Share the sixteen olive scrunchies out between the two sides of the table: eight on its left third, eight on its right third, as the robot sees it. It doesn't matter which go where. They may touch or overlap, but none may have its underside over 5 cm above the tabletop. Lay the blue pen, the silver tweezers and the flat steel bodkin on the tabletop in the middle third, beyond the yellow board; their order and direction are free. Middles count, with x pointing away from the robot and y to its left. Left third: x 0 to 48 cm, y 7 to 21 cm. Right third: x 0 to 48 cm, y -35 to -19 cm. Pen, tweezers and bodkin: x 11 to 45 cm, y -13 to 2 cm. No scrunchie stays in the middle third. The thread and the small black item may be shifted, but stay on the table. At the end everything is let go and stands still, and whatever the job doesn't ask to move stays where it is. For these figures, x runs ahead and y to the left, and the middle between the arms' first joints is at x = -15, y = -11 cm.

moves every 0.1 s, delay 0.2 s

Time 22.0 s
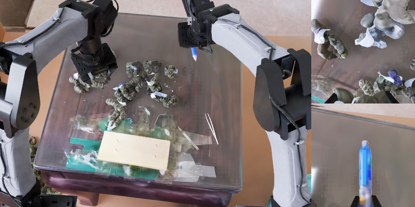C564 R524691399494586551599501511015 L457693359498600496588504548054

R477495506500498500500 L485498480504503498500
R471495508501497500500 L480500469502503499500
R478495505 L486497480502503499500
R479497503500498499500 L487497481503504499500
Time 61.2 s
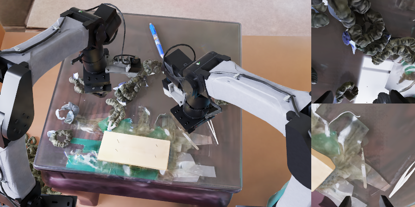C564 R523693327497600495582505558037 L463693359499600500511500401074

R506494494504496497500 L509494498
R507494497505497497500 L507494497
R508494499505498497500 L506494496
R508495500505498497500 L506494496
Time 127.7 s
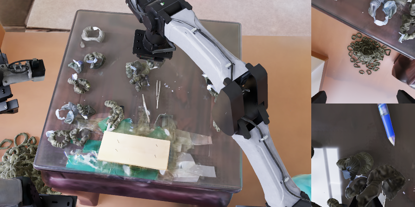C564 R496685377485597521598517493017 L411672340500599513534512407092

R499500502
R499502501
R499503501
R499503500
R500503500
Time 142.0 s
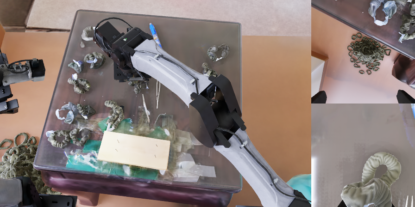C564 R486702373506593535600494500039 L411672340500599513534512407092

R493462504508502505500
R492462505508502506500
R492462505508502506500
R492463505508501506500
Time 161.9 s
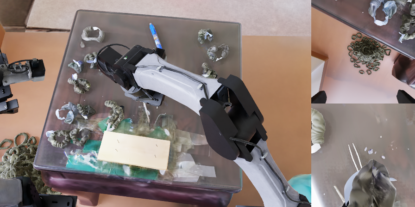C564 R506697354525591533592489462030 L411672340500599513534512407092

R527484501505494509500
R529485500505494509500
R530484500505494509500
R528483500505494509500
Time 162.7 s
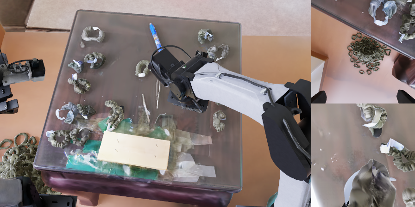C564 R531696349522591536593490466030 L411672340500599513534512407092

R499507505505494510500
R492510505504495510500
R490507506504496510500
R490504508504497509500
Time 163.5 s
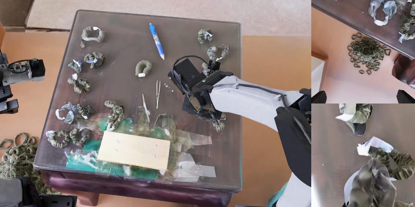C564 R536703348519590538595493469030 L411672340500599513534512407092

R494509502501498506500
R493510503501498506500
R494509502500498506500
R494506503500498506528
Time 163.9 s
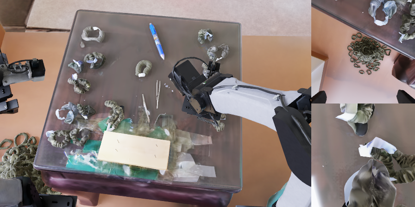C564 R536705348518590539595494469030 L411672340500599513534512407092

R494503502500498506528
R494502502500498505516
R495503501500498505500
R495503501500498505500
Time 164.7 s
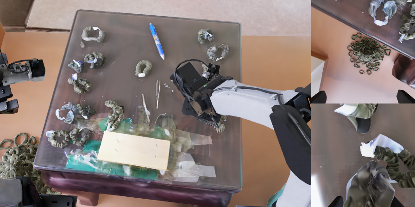C564 R535707348514591539595498470057 L411672340500599513534512407092

R499497501
R500497500
R500497500
R500496500
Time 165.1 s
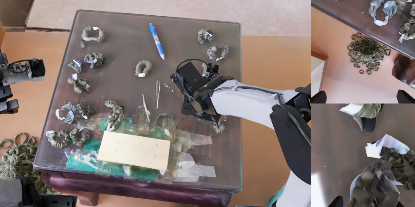C564 R535707348513591539596499471057 L411672340500599513534512407092

R500496501
R500496501
R500496501
R500496500
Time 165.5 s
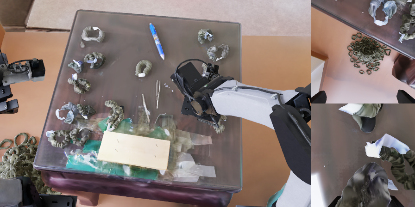C564 R535707348513591539596499471057 L411672340500599513534512407092

R500497500
hold
hold
hold
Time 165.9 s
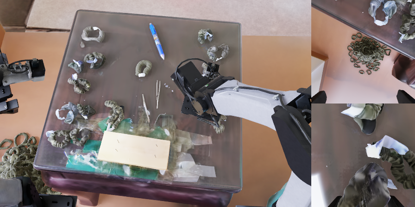C564 R535706348512591540596500471057 L411672340500599513534512407092

hold
R501486500
R501471499
R494455503
R485443508
R473458511501499499505
R467477509499499498505
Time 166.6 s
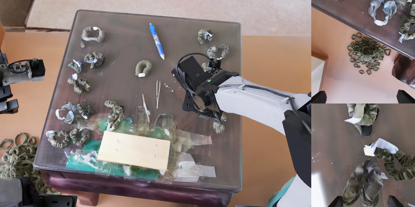C564 R533696350512591541596501471057 L411672340500599513534512407092

R464496506497498496500
R462510508496498494500
R463514510497499494500
R462511512498499495500
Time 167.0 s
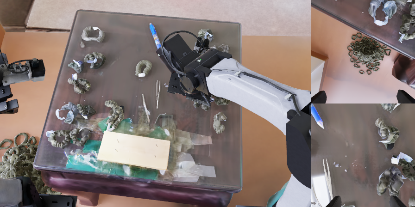C564 R521687356508590543597504474062 L411672340500599513534512407092

R460508513499500496500
R460509514500500496500
R461511513500500495500
R476513507499500494500
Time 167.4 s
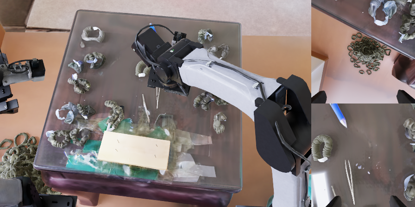C564 R508687361506590543597504477062 L411672340500599513534512407092

R480513505499500494500
R482513505499500494500
R478512507500500494500
R479514505500500494500
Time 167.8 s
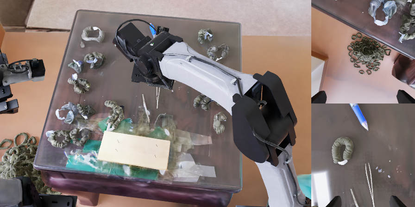C564 R498687365506590543598504479062 L411672340500599513534512407092

R485516502499500494500
R491516500499501494500
R493515501499501494500
R492515501499501494500
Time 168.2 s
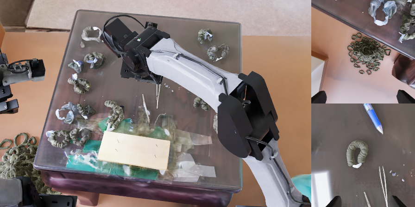C564 R493687367505590543598504480062 L411672340500599513534512407092

R490515501500500495500
R491517500500500495500
R491517500500500494500
R491516501500501495500
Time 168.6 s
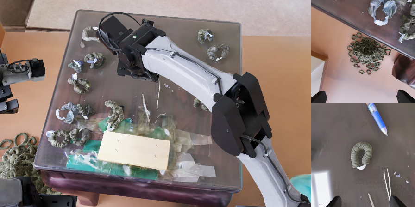C564 R491687368505590543598504480062 L411672340500599513534512407092

R494516500500501495500
R498517498499501494500
R499516498499501495500
R498516498500501495500
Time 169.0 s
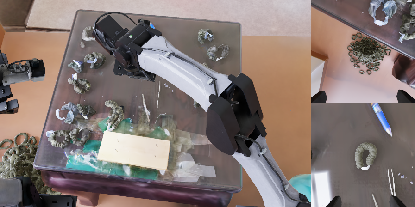C564 R490687369506590543598503480062 L411672340500599513534512407092

R498516498500501495500
R498514498500501496500
R499509499
hold
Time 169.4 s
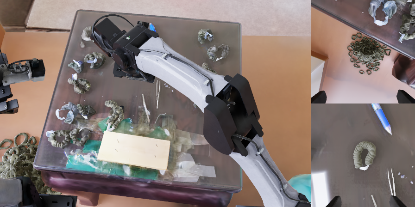C564 R489690368509590542598500480062 L411672340500599513534512407092

R501498502
R500498502
R500498501
hold
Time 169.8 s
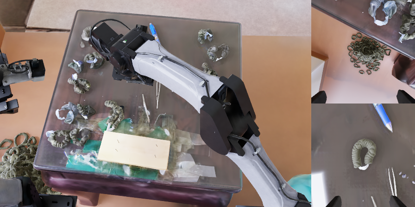C564 R489691368510590542598499479062 L411672340500599513534512407092

hold
hold
R502504513
R504508526
R504518532
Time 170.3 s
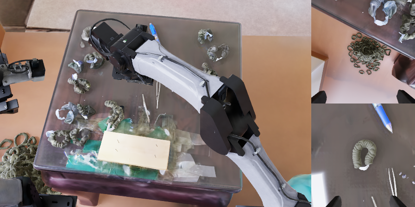C564 R489691369510590543598499479062 L411672340500599513534512407092

R510529533498498498500
R512537526497498497500
R506538519498497499500
R500529513499496501500
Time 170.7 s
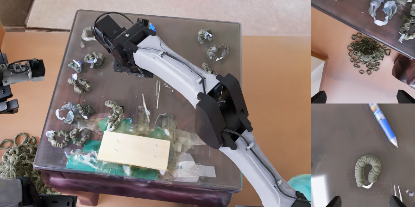C564 R492698378512590542597497477062 L411672340500599513534512407092

R497524511500496502500
R497523509499497502500
R500525509498498501500
R501526507498498501500
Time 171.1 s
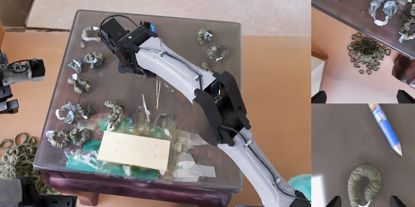C564 R491703381511589544598498479062 L411672340500599513534512407092

R502525507498498501500
R501518506498498502500
R500515505498498502500
R500514503498498501495
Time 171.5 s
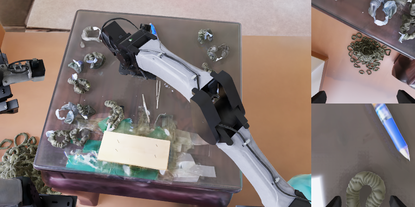C564 R491706382511589544598498479062 L411672340500599513534512407092

R500514502497498501495
R500514501497498501491
R500513502497498501491
R500510501498498501491
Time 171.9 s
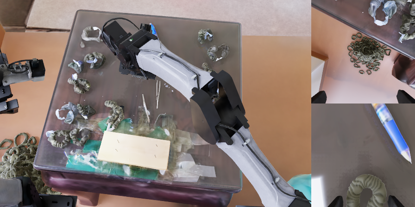C564 R492707382511589544598498479055 L411672340500599513534512407092

R500508501498499501491
R501508499498499500491
R502507497498499499491
R504507497498500499491
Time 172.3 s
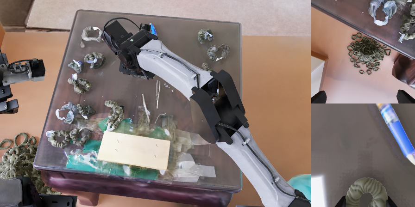C564 R491708383509589544598500480041 L411672340500599513534512407092

R504507497498500498491
R505507496497500498491
R505507496497501498495
R505507495497501498495
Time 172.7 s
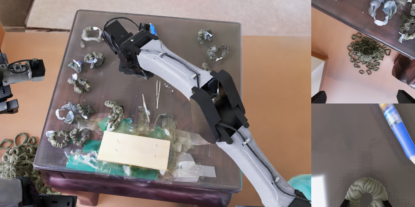C564 R490708384508589544598501481034 L411672340500599513534512407092

R504507496497501498495
R504506496498501499506
R504496496
R504486496
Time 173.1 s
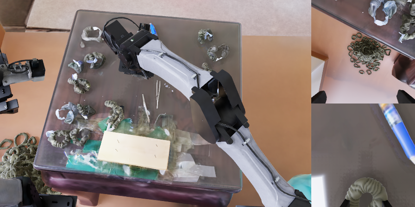C564 R490708384508589544598501481034 L411672340500599513534512407092

R503471491
R502457486
R497449482
R493446477
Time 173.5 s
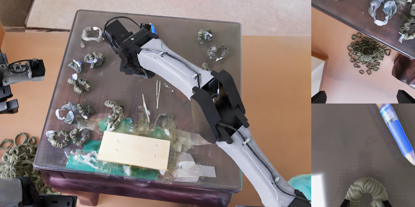C564 R492706382510590541598498481034 L411672340500599513534512407092

R493451477502501502500
R490449480504500504500
R488447486506500505500
R490448492507501506500
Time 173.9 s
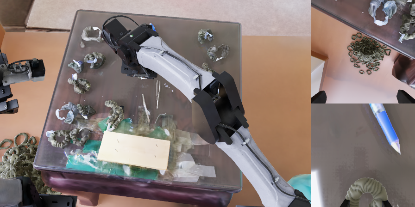C564 R493704377514592537598493481034 L411672340500599513534512407092

R492453495507501506500
R492455496507501506500
R492455497507501506500
R491455498507501506500
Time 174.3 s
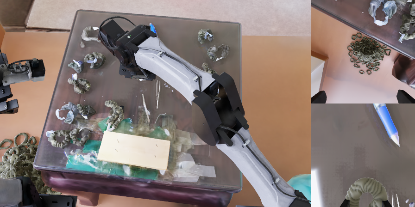C564 R493703376514592537598493481034 L411672340500599513534512407092

R492458498507501505500
R494466499506501504500
R496476502505501503500
R500487504503501501500
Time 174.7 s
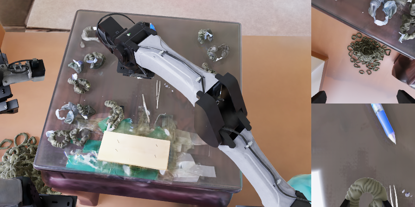C564 R490693374509591540598498481034 L411672340500599513534512407092

R502497505
R503502503
R503505502
R503507501
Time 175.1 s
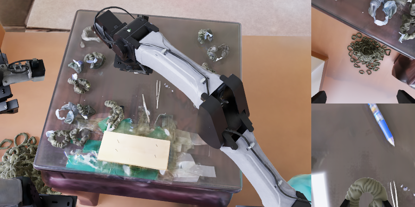C564 R490689375508590543598500480034 L411672340500599513534512407092

R502507501
R501507500
R500507500
R500507500
R500507500
R500507500
R500507500
R500506500
R500506499
R500507499
R500506499
R500504500
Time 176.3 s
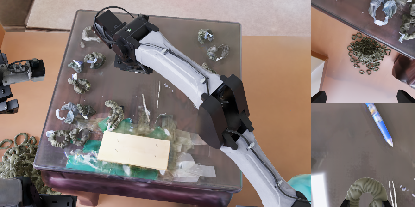C564 R490690375509590543598500480034 L411672340500599513534512407092

R501503500
hold
hold
hold
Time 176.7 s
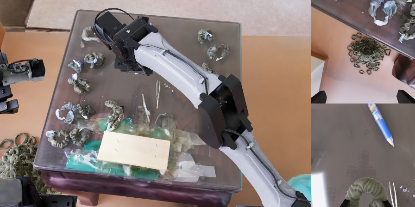C564 R490691375510590542598499480034 L411672340500599513534512407092

R512500490500499500500
R523501480
R520492483502498502500
R512468492508497509500
R509459496511497513500
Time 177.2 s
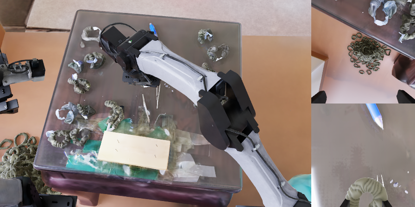C564 R499702365520593532597486481034 L411672340500599513534512407092

R519466488509497511500
R513471494508497509500
R514476495507497509500
R517479492507497508500
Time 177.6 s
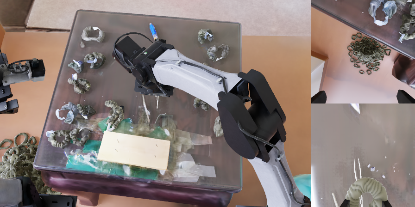C564 R506697359514592537598491484034 L411672340500599513534512407092

R526481484505497507500
R516477491506498508500
R514477493506498509500
R517480489506497509500
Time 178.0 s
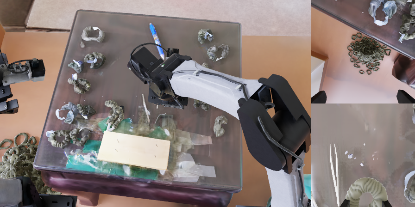C564 R515698352514592537598490486034 L411672340500599513534512407092

R526484481505497508500
R517482488504497508500
R514483490505497508500
R515488488504496509500
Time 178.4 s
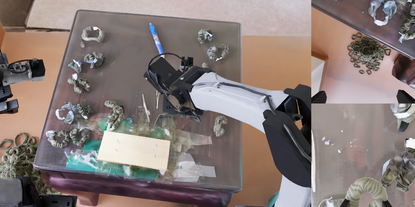C564 R524697345513591539599491487034 L411672340500599513534512407092

R524493480503496507500
R515490487503497508500
R503497496504497509500
R496505501504498509500
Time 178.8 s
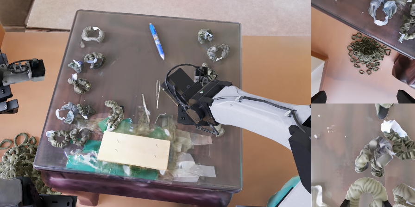C564 R533698338513591539599491489034 L411672340500599513534512407092

R496511500503498508500
R495509501503498508500
R493505504503498508500
R492504505503499508500
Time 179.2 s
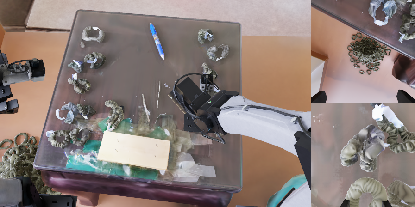C564 R534703336511591541599492490034 L411672340500599513534512407092

R492504505502499507500
R493505504501499507500
R494507503500499506500
R494508502500499505500
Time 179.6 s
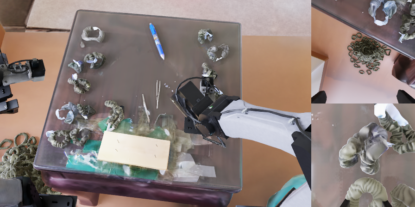C564 R534705337509590543599495490034 L411672340500599513534512407092

R494509502500499505500
R494505502500498505522
R493502502500498505522
R494501501500498505513
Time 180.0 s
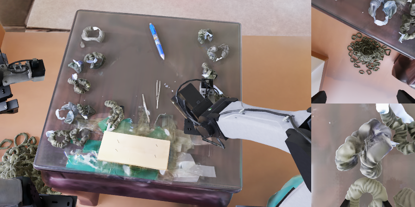C564 R534707337509590543599495490042 L411672340500599513534512407092

R495501500499499505500
R495501500499499504500
R495501499499499504500
R496501499499499504500
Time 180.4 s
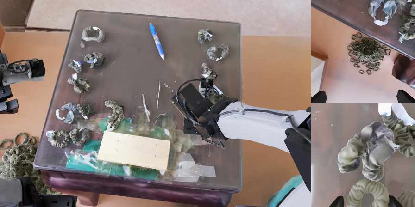C564 R533707338508590544599496490055 L411672340500599513534512407092

R497501499499499503500
hold
R500500498
R501500498
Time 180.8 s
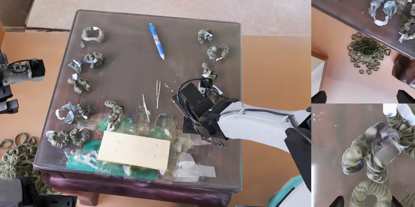C564 R533708338505590544600499491055 L411672340500599513534512407092

R501500498
R501500497
R501500498
R501485498
